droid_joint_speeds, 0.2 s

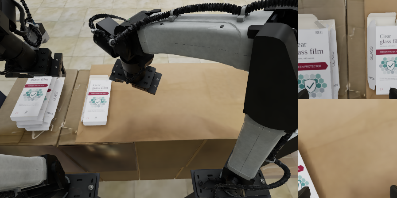R joints 50 104 84 -58 15 69, 283 22 121, 33 -2 -94, -34 -93 -11, 93. L joints 13 76 66 -60 6 13, 287 287 168, 35 -3 -94, -2 -100 2, 93. Camera -82 4 550, 58 -3 -82, -4 -100 2

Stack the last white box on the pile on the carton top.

[-0.20, -0.35, -0.30, 0.02, -0.02, 0.08, 0.00, -0.29, -0.01, -0.13, 0.13, -0.08, -0.27, 0.00]
